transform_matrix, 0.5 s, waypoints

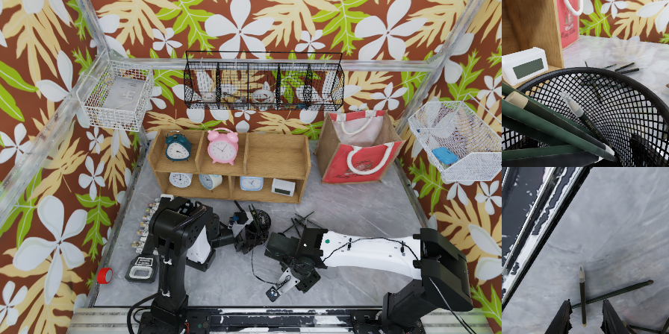R 113 -46 58, 2 0 -100, 79 61 1, 30. L 282 66 47, 34 -92 -19, -94 -35 1, 83. Camera -124 97 872, 64 -1 -77, 0 -100 1
right matrix: -0.609 0.793 0.018 0.113 0.793 0.609 -0.003 -0.046 -0.014 0.012 -1.000 0.058; gripper: 0.030
left matrix: 0.078 -0.937 0.342 0.282 -0.175 -0.350 -0.920 0.066 0.981 0.012 -0.191 0.047; gripper: 0.083

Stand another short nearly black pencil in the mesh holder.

right matrix: -0.626 0.780 0.006 0.108 0.779 0.626 -0.011 -0.052 -0.013 -0.002 -1.000 0.005; gripper: 0.025
left matrix: 0.079 -0.937 0.341 0.282 -0.175 -0.350 -0.920 0.066 0.981 0.013 -0.191 0.046; gripper: 0.078
